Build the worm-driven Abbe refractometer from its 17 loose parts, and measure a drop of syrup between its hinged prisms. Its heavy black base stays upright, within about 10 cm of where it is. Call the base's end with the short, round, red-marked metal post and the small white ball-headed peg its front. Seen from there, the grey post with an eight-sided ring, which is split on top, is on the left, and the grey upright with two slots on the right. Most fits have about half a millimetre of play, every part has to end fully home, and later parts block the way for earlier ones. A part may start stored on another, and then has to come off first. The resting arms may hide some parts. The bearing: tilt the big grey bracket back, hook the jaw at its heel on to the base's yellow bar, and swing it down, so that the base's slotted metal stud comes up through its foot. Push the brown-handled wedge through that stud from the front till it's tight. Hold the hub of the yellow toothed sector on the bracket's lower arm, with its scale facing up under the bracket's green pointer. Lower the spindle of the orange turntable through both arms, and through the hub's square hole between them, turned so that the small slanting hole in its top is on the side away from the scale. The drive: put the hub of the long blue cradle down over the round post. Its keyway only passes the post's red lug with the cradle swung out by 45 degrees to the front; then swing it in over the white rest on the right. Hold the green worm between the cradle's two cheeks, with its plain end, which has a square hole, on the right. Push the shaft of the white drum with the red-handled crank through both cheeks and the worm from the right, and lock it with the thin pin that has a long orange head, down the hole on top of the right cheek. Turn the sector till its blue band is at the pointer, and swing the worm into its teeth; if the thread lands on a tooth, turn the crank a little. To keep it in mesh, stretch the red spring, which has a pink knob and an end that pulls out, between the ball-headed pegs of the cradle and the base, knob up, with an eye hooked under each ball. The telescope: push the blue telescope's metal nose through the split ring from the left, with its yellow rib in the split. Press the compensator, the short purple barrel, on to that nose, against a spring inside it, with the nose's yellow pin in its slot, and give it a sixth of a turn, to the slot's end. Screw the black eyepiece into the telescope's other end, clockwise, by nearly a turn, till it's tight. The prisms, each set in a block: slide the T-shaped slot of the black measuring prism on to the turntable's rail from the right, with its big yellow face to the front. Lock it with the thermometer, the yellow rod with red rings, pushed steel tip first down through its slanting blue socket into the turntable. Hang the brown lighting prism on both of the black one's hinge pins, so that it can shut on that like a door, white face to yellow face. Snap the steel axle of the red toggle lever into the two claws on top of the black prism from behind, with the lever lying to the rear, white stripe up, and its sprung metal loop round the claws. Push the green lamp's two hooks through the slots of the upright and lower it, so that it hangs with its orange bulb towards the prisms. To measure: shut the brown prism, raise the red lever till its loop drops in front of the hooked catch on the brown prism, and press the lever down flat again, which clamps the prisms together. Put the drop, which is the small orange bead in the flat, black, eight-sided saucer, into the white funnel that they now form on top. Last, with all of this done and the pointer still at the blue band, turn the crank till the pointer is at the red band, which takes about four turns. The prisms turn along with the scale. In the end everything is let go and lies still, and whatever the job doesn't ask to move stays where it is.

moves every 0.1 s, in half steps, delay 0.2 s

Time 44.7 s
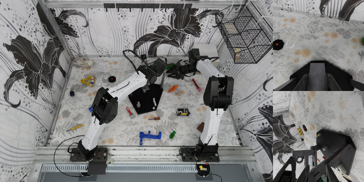C559 R548695400420558514549578460029 L509686394484570569597500522030

L502496508
L501498506
L501498506
L500498504
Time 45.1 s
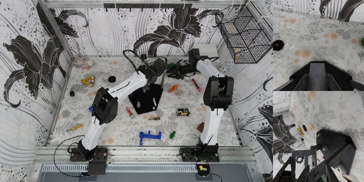C559 R548695400420558514549578460029 L509685394484570570597500523030

L501496506
L501496506
L501496506
L501496506
L501496506
L501502506
L501508506
L500516504
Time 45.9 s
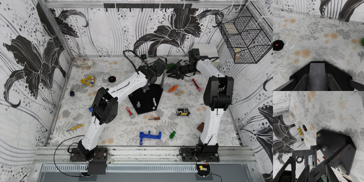C559 R548695400420558514549578460029 L509686394484569570597500523030

L502518504
L502514504
L503510505505498497490
L503512505508498498490
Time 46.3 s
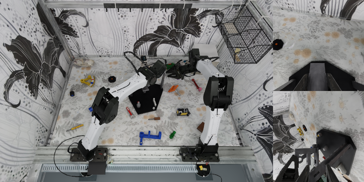C559 R548695400420558514549578460029 L509689394483570570597501523030

L503510505508500498490
L503508505507500496490
L504502507507500496490
L507498508509498495490
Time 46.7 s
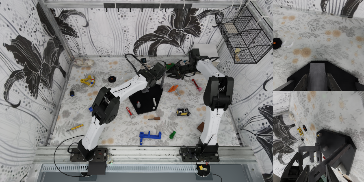C559 R548695400420558514549578460029 L508694394482569570597502523030

L506498506507498496490
L503498505507500496490
L502502504505500497490
L500506504
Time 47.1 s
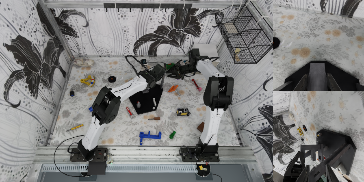C559 R548695400420558514549578460029 L509695395483568571597500523030

L503496505505500497490
L503492505505500497490
L502490504
L501490502
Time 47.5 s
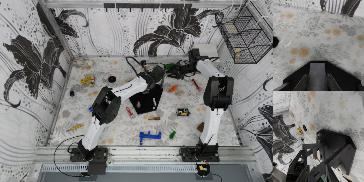C559 R548695400420558514549578460029 L509697395483568571597500523030

L501490502
L501490502
L501490502
L501490502
L501490502
L501490502
L501490502
L499490503
L499490503
L501490502
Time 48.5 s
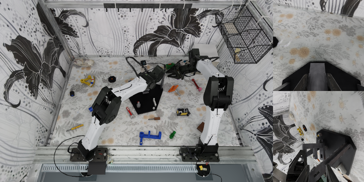C559 R548695400420558514549578460029 L509697395483568572597500523030

L501490502
L499490503
L501490502
L501490502
L501490502
L500490500
L501490502
L501490502
L501490502
L501490502
L501490502
L500492500
L501492502
L500492500
L500492500
L500492500
L500492500
L500492500
L500492500
L500492500
L498492505502500499490
L494494510504498498490
L492494515
L495494512
L496496509
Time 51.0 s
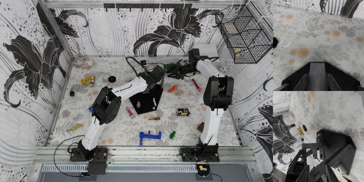C559 R548695400420558514549578460029 L509697395484567572597499523030

L495498507
L495498507
L495498507
L494498506
L494498506
L494498506
L494498506
L494498506
L494498506
L494498506
L496498505
hold
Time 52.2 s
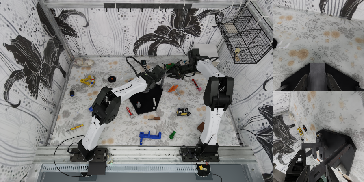C559 R548695400420558514549578460029 L509696396484567573597499523030

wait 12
L500502504
L499504510
L500504509
L500504509
L499504507
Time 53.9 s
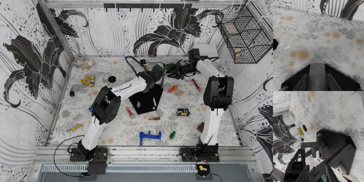C559 R548695400420558514549578460029 L508696397483566573597499523030

L499504507
L499506507
L501506506
L501506506
L501506506
L501506506
L500506504
L500506504
L499508503
L501508502
